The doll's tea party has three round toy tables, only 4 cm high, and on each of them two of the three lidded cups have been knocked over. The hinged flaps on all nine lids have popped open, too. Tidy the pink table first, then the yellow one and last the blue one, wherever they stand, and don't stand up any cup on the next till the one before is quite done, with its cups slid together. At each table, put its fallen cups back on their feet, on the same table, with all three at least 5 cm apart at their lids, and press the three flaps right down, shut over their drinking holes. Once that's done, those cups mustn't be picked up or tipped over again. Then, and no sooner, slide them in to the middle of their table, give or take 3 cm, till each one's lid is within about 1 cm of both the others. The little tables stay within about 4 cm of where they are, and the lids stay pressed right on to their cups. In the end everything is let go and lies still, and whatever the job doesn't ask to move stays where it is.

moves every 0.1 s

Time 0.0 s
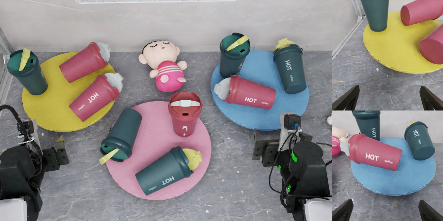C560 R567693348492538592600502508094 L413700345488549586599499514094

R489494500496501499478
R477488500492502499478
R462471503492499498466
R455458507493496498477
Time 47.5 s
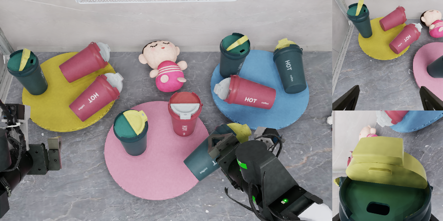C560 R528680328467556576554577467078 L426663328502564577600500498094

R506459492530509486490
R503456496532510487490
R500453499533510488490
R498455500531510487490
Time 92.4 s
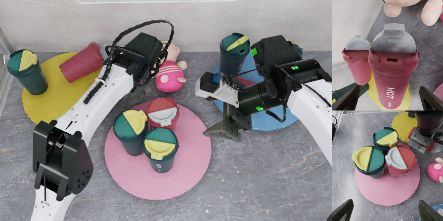C560 R519661340426567506510501600093 L464689390464577552556563446093

L492530519
L493534516498502499500
L492536513497501500500
L496527509497501499500
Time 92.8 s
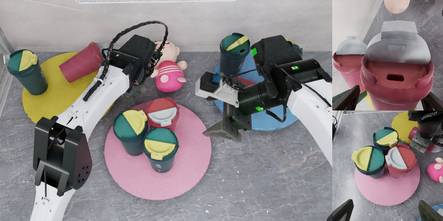C560 R519661340426567506510501600093 L460697394463577551556563446093

L501515506
L504505505500503498500
L506501505501503498500
L506502505501503498500
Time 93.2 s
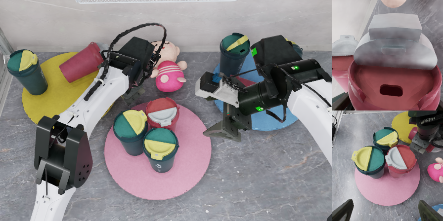C560 R519661340426567506510501600093 L459699394462578550556562446093

L506502504501503498500
L504502503
L503502501
L501503499499501500461
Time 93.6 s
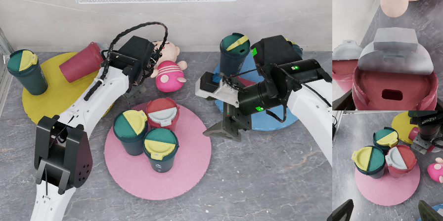C560 R519661340426567506510501600093 L461699396465578552557562446085

L500503498499500501461
L498503498499500501477
L498503498499499501477
L498503498499499501477
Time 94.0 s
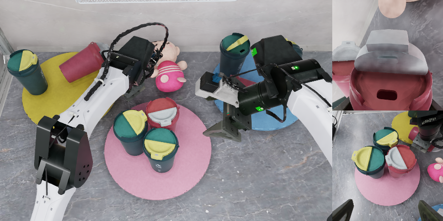C560 R519661340426567506510501600093 L461699396465578553556562445078

L497482495500499500490
L495461493501499499490
L492442493506501494490
L491423495512503489490
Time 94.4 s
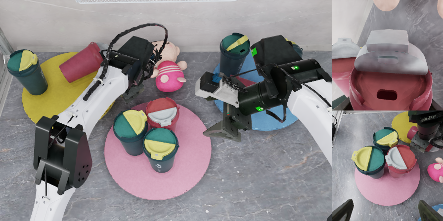C560 R519661340426567506510501600093 L460699392466580549556559442078

L492425500515502489490
L491422506521503485490
L492430507524505482490
L491441501524508479490
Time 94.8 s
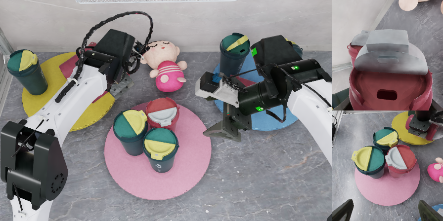C560 R519661340426567506510501600093 L455686388477580556562556446078

L491439504526509477490
L494433510530509475490
L497430513532510475490
L499431512532512475490
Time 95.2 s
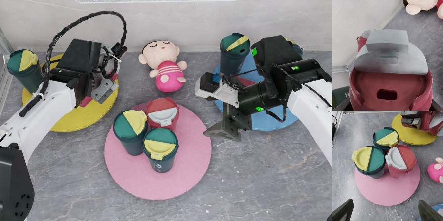C560 R519661340426567506510501600093 L448681385496575566571549449078

L500434510532513475490
L499436508532514475490
L499436507532514475490
L499436506532515475490
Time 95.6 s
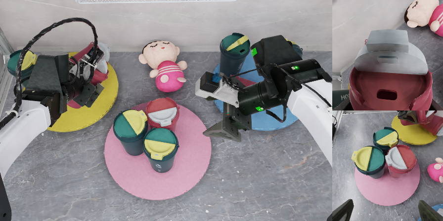C560 R519661340426567506510501600093 L443679383516564575578539451078

L500435504532516475490
L500438502531517474490
L500440499530517475490
L500444497529518475490
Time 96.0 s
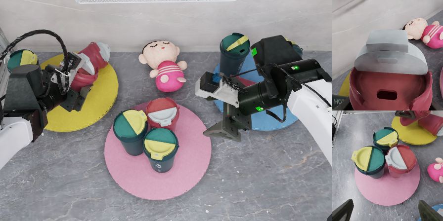C560 R519661340426567506510501600093 L438678381536547580582526448078

L501448493529518475490
L501454490528519474490
L501463487526519474490
L501477486522518476490
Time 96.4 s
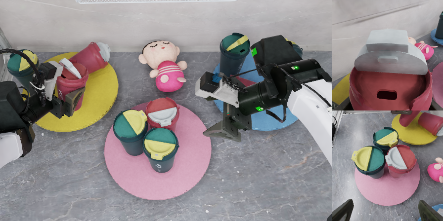C560 R519661340426567506510501600093 L434677377553525581582510443078

L502486485518516479490
L504484487517514483490
L505480490516511489490
L505478492515508494490
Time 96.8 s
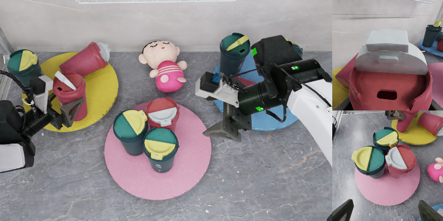C560 R519661340426567506510501600093 L433683373563512577578496437078

L504479494513506498490
L502483495511504499490
L500487497510503500490
L500490497508503500490
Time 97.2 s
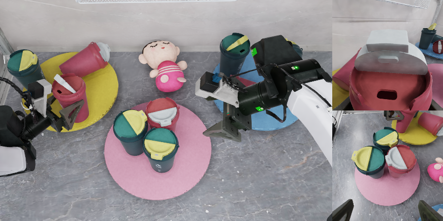C560 R519661340426567506510501600093 L434683372564508576576496436078

L500491498508503500490
L500491498508503501490
L500491498508503501490
L500489499507502501490
